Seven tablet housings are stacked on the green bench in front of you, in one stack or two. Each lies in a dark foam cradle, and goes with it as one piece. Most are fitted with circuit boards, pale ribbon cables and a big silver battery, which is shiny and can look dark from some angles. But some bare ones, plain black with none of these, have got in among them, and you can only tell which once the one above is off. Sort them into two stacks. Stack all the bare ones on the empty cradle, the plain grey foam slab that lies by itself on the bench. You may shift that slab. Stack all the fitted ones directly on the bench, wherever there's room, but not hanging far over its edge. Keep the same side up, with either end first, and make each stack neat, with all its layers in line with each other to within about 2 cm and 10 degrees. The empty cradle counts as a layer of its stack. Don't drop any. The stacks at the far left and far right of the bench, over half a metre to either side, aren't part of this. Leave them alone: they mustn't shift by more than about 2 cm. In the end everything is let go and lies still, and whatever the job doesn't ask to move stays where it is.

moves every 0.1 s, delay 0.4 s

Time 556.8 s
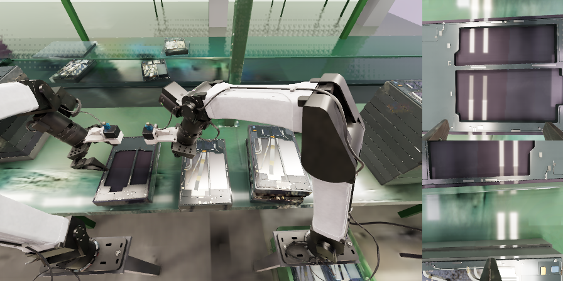C550 R476622334460592499500501600000 L423621329541591499501498400094

R539501492498498500500 L545498499501494497500
R539501492498498498500 L545498499501494496500
R540502490498498497500 L546498499501494495500
R542504488497498495500 L546498500501495493500
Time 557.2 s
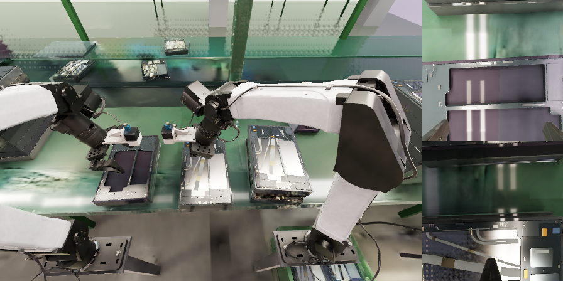C550 R488621333459591499500501600000 L435621328540592497499497400094

R544505486497498493500 L547498500501495492500
R545505487496498492500 L547498500501495490500
R544507486496498491500 L546498500501496489500
R534509488496499491500 L534499501501496490500
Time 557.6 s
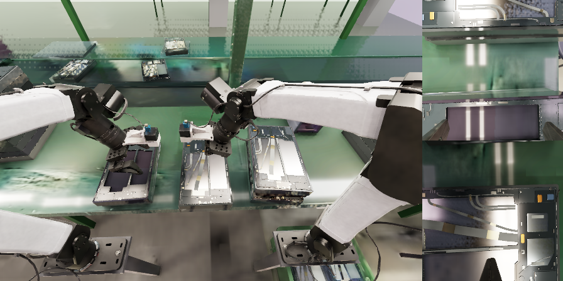C550 R499619334459591502501499600000 L449620326541591497499497400094

R529514487496500491500 L529504502501496490500
R526518488496501491500 L526509501500497490500
R524519489496501491500 L524510500500498491500
R520519492497503492500 L520511501501499491500
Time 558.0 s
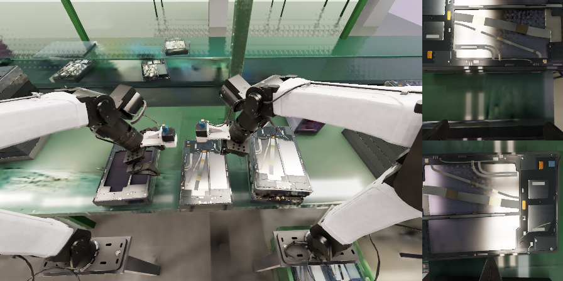C550 R511617333463593502502499600000 L462620325546589497500497400094

R514518493498504492500 L515512502501499492500
R512518493498505493500 L512512501501500492500
R509517495498506494500 L511511501501500493500
R507515495498505495500 L510509501501500493500
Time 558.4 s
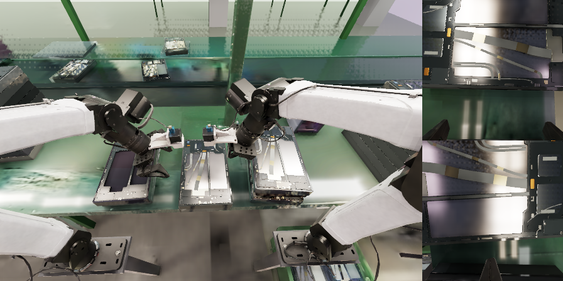C550 R517620331469595501503500600000 L467622325552586499503497400094

R506515495497507495500 L509509501501500493500
R505516494497509494500 L508510501501500492500
R504517493497510493500 L508509500501501493500
R504516492496508494500 L507506501501500494500
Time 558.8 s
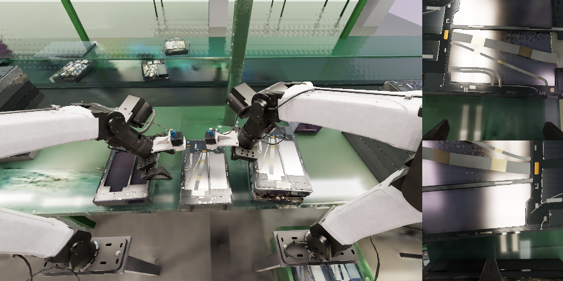C550 R519622331473596503506499600000 L469626325555583499504496400094

R505515493496505495500 L506503502501500495500
R506515493496503496500 L505501502501500495500
R506515493496502496500 L504502501500500496500
R505515492496502496500 L504503500500500497500
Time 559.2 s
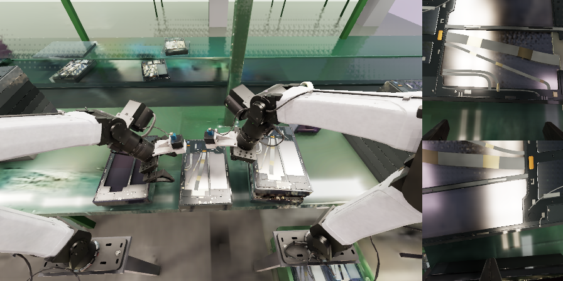C550 R519623332476597506513498599000 L470628324558581499503496400094

R504512493496501496500 L504503499500500497500
R502508496497500498500 L503502499
R501503498 L503501500
R501501498 L502499501
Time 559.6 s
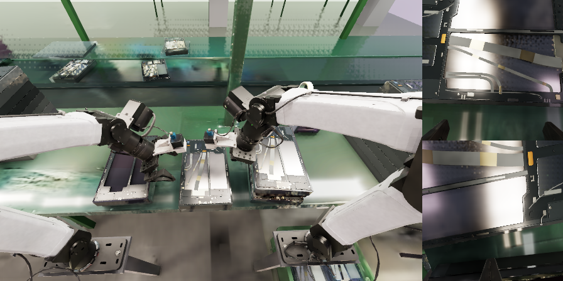C550 R520625331478597505516498599000 L471628325560580499503497400094

hold
hold
hold
hold
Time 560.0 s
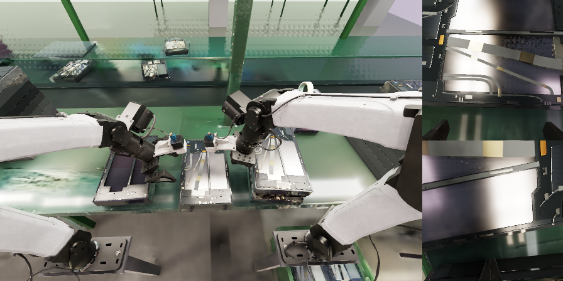C550 R520627330480598503517500599000 L471629325561579499503497400094

R500507499 L499508499
R500512499500500499500 L499514499
R500515499 L498517500
R497511502 L499512502
R495508504 L500508504
R494507505 L501506504
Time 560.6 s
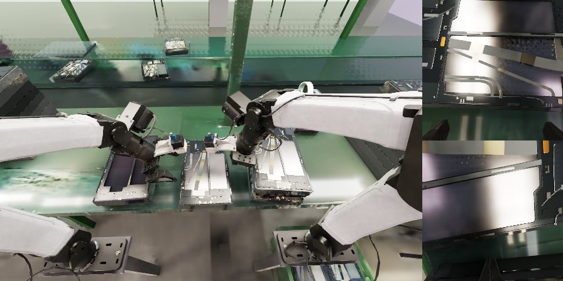C550 R521628329481598502517501599000 L471631325562579499503497400094

R495508504 L501508503
R496509503 L501509502
R494508503 L503507502
R493506504502500502500 L504505502
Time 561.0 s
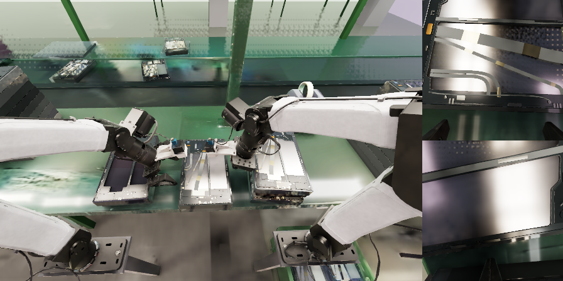C550 R521632329481598501517502599000 L471634324561579498503496400094

R493503504 L504503502
R495501504 L502502502
R496500503
R496500502
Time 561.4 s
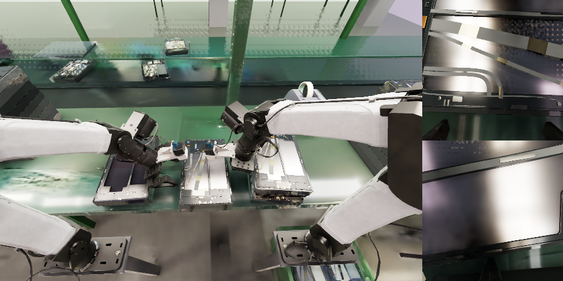C550 R521634328481598501516502599000 L471637325561579499503496400094

R497500501
R497500501
R498500501
R498500501
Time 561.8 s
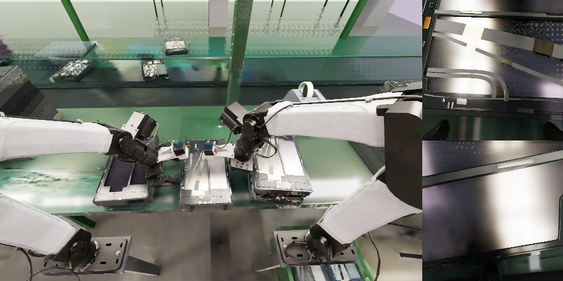C550 R520635329480598502516501599000 L472637326562579500504497400094

hold
hold
hold
hold
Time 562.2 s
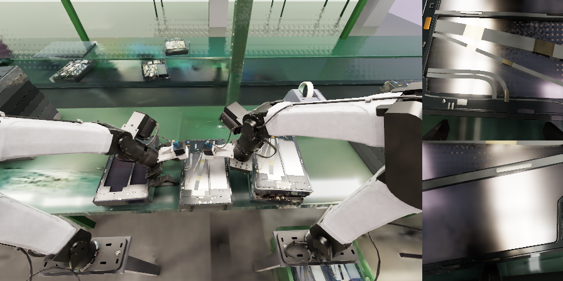C550 R520635329480598503516500599000 L472637326562579500504497400094

R497499500499500502500 L503497501501500498500
R494498500499499503500 L506494501501501496500
R490497500499499505500 L509492501501502494500
R488496501500499506500 L511490501501503492500
R485494502500498508500 L512488501502503492500
R483492503501498508500 L512488501502503492500
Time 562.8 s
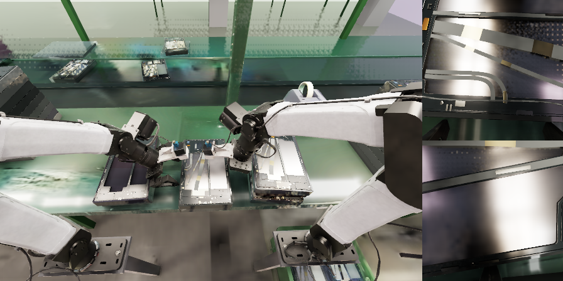C550 R519635329479598503516501599000 L472637325562578500503497400094

R478489504502497511500 L513486502503504491500
R472485506503497514500 L515482503503504490500
R472486506503497514500 L515483503503504490500
R472486506503497514500 L515483503503504490500
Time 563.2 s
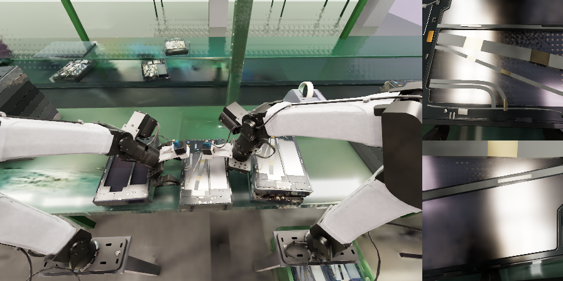C550 R518635329477597502516502599000 L474636326565576500502498400094

R472486506503497514500 L514483503503504490500
R473486506503497514500 L515483503503504490500
R472486506503497514500 L515483503503504490500
R473486506503497513500 L514483503503504490500
R473486506503497513500 L514483503503504491500
R473486506503497513500 L514483503503504491500
R473482506503497514500 L512481501501503491500
R474477506502497514500 L511478499500503492500
R473471506502497515500 L511471499500503491500
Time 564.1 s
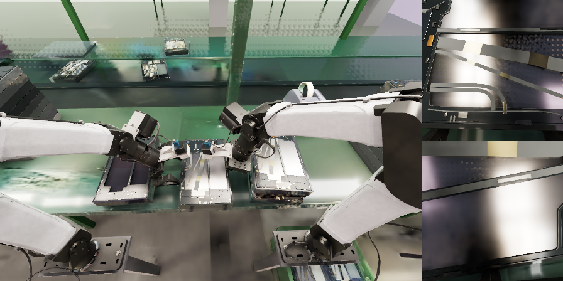C550 R518635329477597502516501599000 L475636326566575500501499400094

R473465506502496516500 L510465498499503491500
R474456506502496518500 L510457498499503490500
R476450506503496521500 L511450499500503488500
R481445505504496522500 L516443499501504488500
R484443503504495521500 L519439497502504488500
R491443501504495519500 L523440499502504489500
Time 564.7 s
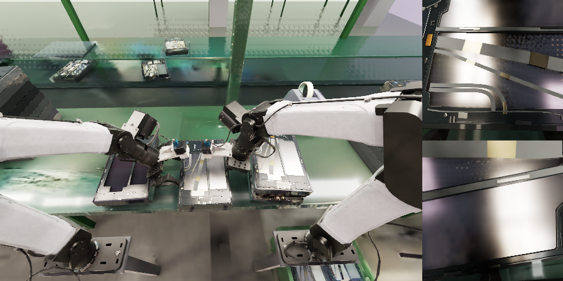C550 R517634329475597500516504599000 L474635325565576498502496400094

R496444498502494517500 L526442500502504491500
R503446497502494516500 L532444502502504492500
R506446496501494516500 L535445504502504493500
R508450496502493515500 L539449506504504494500
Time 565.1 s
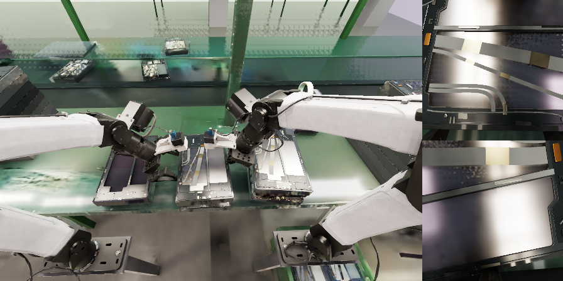C550 R517623329466594502517504599000 L474626325566575498503495400094

R509453496502493514500 L541453507504504494500
R510460495501493514500 L544461509505504494500
R511465494501493514500 L547464511507504493500
R512472492501493514500 L549468512508504492500
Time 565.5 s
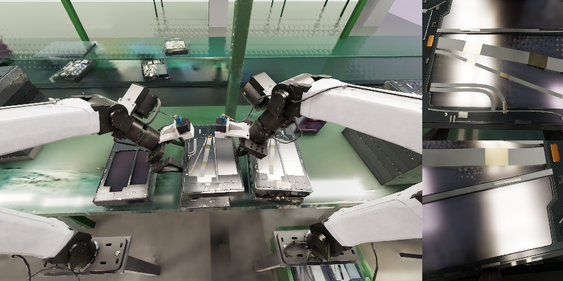C550 R523613329461592503518505598000 L481613326567574497501495400094

R511476491500492514500 L550471512509504491500
R511479490500493514500 L551473513509504491500
R511481489499493514500 L551474514510504491500
R511481490500493514500 L552474514510504490500
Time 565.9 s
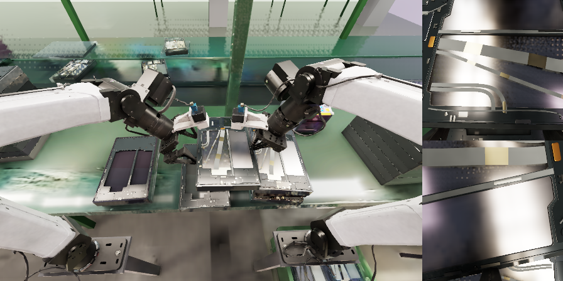C550 R533607330460592503520506598000 L491606327567574495499495400094

R510481489499494515500 L552473513510503490500
R510482489498494515500 L551474512509503491500
R509482488498495515500 L551474512509503491500
R508482488497495515500 L551475511508503492500
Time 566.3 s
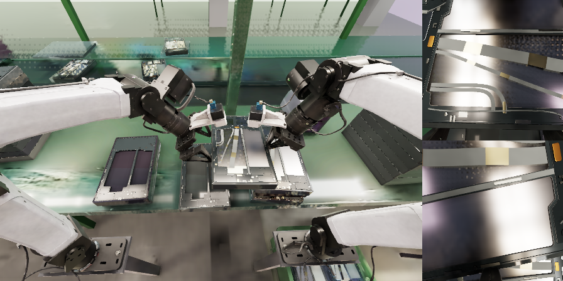C550 R544606330460592502522507597000 L501606328566575494497494400094

R507483487496495516500 L550476510508503492500
R506483486495495516500 L550477509508503493500
R505483484495496517500 L550477508508503493500
R504483483495496517500 L551476508508504493500
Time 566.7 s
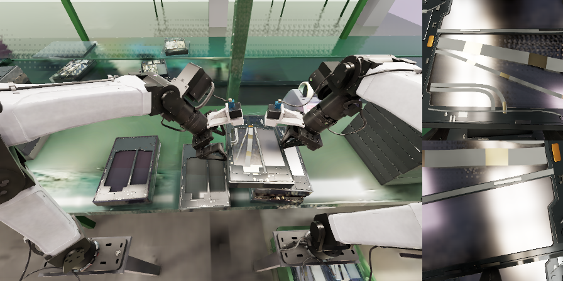C550 R555605330459591503524507597000 L513605329566575493495495400094

R503483482495497517500 L551476507508504492500
R500488483494497517500 L549480507508503492500
R497492483494498517500 L546484507508503491500
R493500484494498515500 L539492507508502492500
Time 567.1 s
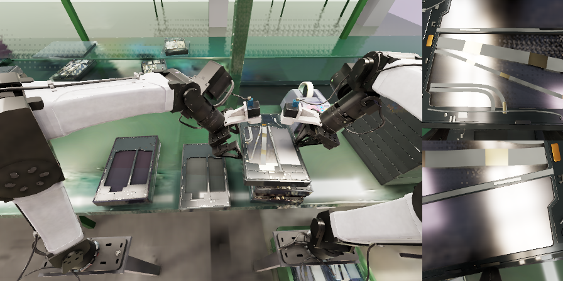C550 R564605331459591503525508596000 L522605331565576492493496400094

R490506484494498514500 L533498508508502492500
R487512483494498512500 L525503508508501493500
R488517483494499511500 L520506509508501494500
R488515483494499510500 L514507509507500495500
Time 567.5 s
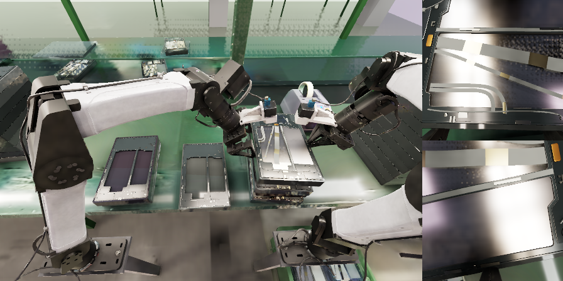C550 R573606331458591505527507596000 L531606332564577492492496400094

R490513482493499508500 L510509509506499496500
R493508483493499506500 L504508510506498499500
R497505483493499503500 L498508510505497501500
R502502483493499499500 L490509511503496505500
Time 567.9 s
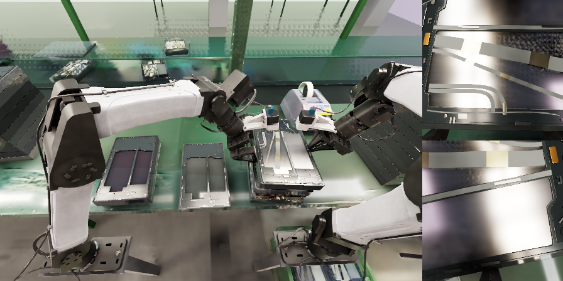C550 R575612331458590504526508596000 L533613332562578491492495400094

R508502483493499496500 L482512512502495509500
R513500485493499492500 L476510512502494511500
R519497487494499489500 L471509510502494514500
R521488492497499488500 L473499506502495513500
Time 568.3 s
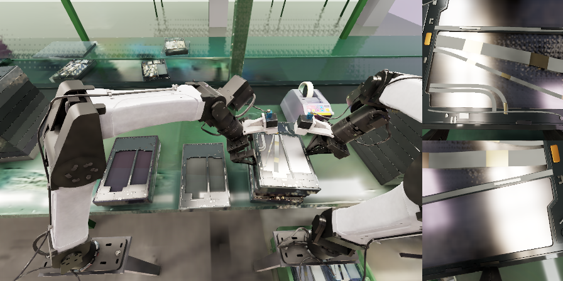C550 R575615331457590504526508596000 L533616332562578491492495400094

R522480497500498488500 L476487505502496512500
R516471498501498491500 L484470505503498506500
R510467495500498495500 L491458505504499502500
R506476488497499497500 L490470504504499502500
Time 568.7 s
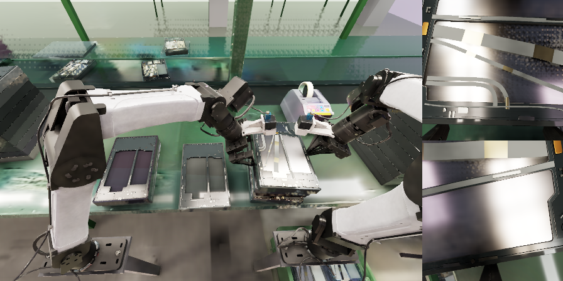C550 R577615331461592504526506596000 L531617331558581491493494400094

R504488482494499498500 L488482502503499503500
R503497478491499499500 L486492501502499505500
R503498479492499499500 L486493502502499504500
R503498480492499499500 L487492503502499504500
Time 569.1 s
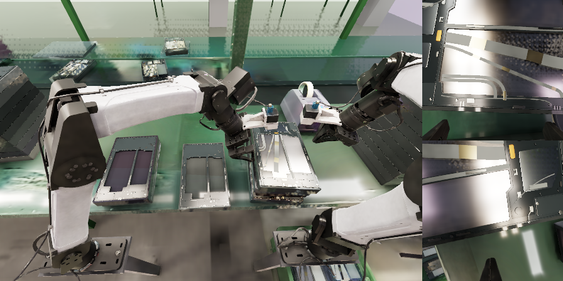C550 R581607338468594513525495597000 L530610332558581493494495400094

R504498482493500499500 L488491504503499503500
R503499484494500498500 L490490503503499503500
R503499487495500498500 L492491505503499502500
R501499491496500499500 L495492505503499501500
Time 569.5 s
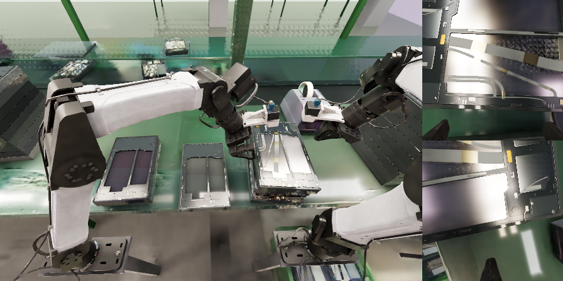C550 R581605337468594512524496597000 L530609332557582492494494400094

R501498494 L496496505
R500499497 L497501503
R500499499 L499502502
L500502501
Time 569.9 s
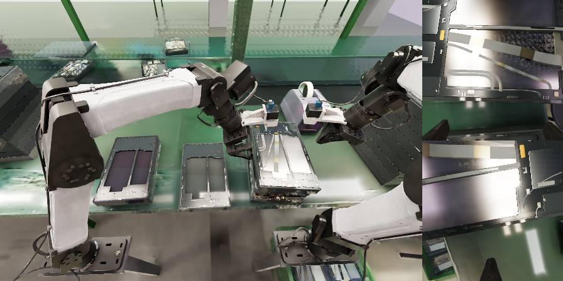C550 R582605334468595508524500597000 L528607331555583493494496400094

L501502500
L501502500
L501502500
L501502500
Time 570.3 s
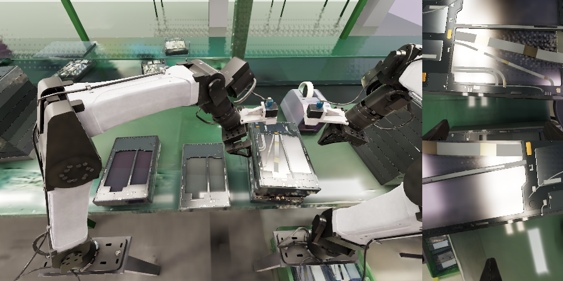C550 R582604332469595506524502597000 L527606332554584495495497400094

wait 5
R497498501501497500531 L498498500500500501469
R494495500500494501531 L496495500500500503469
R485493500500491502540 L487492499500500505460
R476493499500489503533 L478492499500499507467
R463498498498488504540 L465499497500499509460
R457501497498489505539 L456499496500499508464
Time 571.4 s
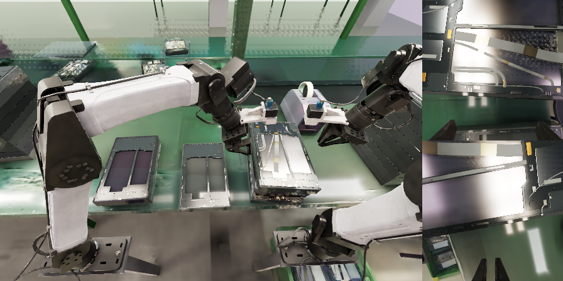C550 R582604332469595506524501597020 L527606332554584495495497400072

R453502497499492506524 L451498494500499507478
R452504497498496507508 L450499494501500505500
R452505498498499506500 L452502494501500504500
R452506500498501506500 L453506493500501504500
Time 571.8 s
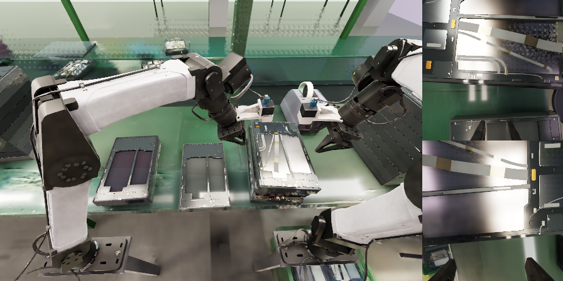C550 R575603333468595504512500599079 L522604333550586495496497400012

R452506501499503505500 L456505495
R453506501499504505500 L457504495501501501500
R453505502499504504500 L458504494
R453506502499505504500 L459503492500501499500
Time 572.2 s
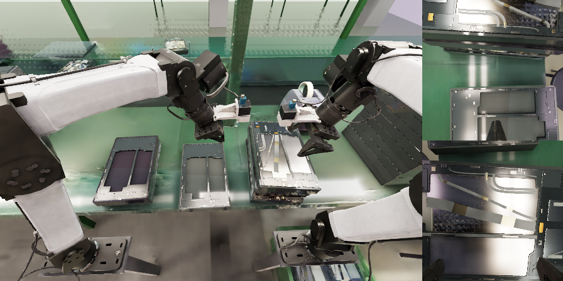C550 R560603333464593500502501600094 L506604332547588496498497400000

R453507503499505504500 L461504493
R453509503499505503500 L461506492
R453511504499505503500 L462509492499503499500
R453515504498504502500 L463510491499503499500
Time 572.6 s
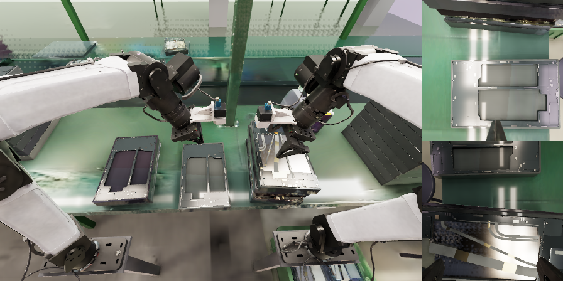C550 R545604332461592499500501600094 L491605332544590498501498400000

R454518506497504501500 L463511490499503499500
R455519507498504501500 L462511490498503498500
R455518508499504501500 L462512489498504498500
R453514509501504501500 L462512489498504498500
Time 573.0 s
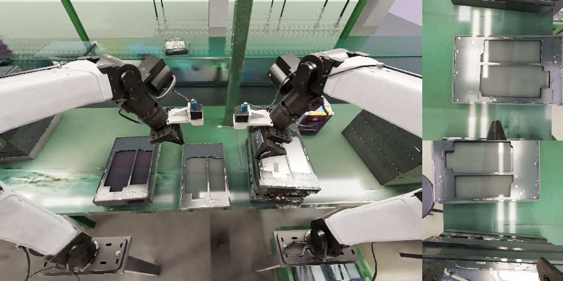C550 R529604331458591499499500600094 L475607332544590500503499400000

R452513509502504501500 L463513486497505499500
R450511511502503502500 L463512485497505499500
R450510511502503502500 L463512484497505498500
R450510511502503503500 L463513483496505498500
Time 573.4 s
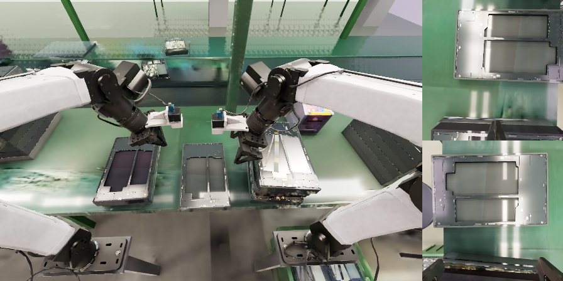C550 R515610330459591495498504600094 L461610333544590502505500400000

R450511509502503502500 L464513483496505498500
R450511508502502502500 L465513483496505497500
R449511509502502502500 L465513483496505497500
R449512508502502502500 L466513482495505497500
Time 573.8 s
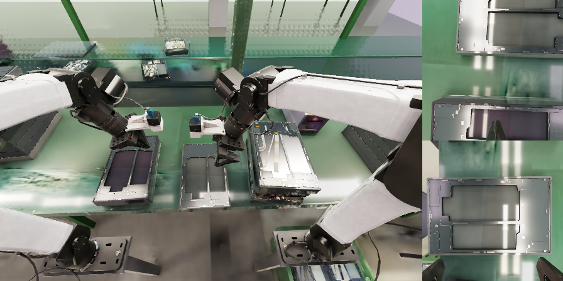C550 R503613331458591495498504600094 L449613333544590504506502400000

R450513507502502502500 L467513482495504496500
R450513506502502502500 L468516482494503496500
R450513506502501502500 L468518482493501495500
R450513506 L471517482493499494500
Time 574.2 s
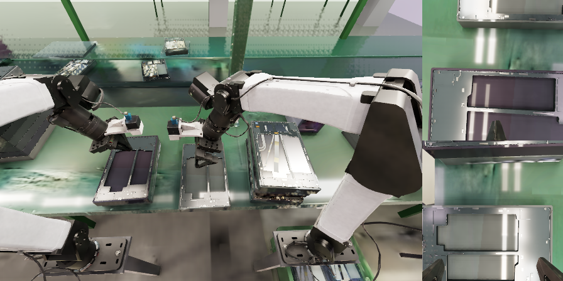C550 R487616332458590495496504600094 L432616333543590506507503400000

R464511505 L483513483494500494500
R468511504 L488512484494500494500
R472511503 L491512485494499493500
R470511504501501501500 L490513485493497493500
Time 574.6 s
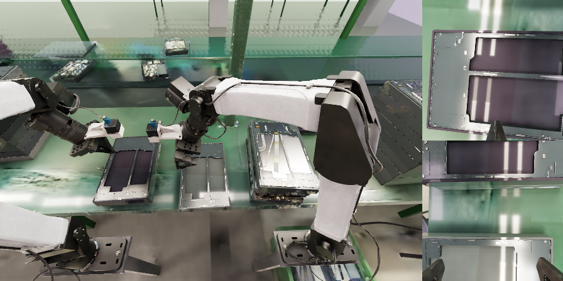C550 R473619333457590495495503600094 L418619332542590508511504401000

R476513501 L495511486493498493500
R481515501 L499511487494499493500
R484514501 L501511488495499492500
R484514501 L501512488495498492500
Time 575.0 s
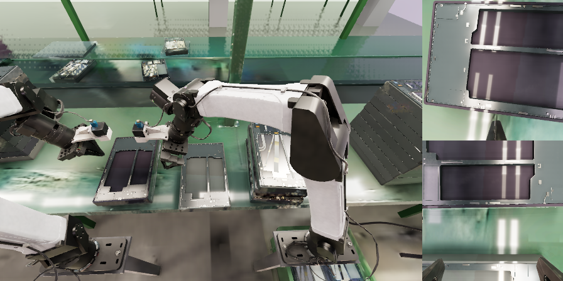C550 R465620334456589496495502600094 L411621332542590510514505401000

R484514500 L503512490495498492500
R485514500 L504511491496498492500
R487515500 L505511492496498492500
R489516500 L506512492496498491500
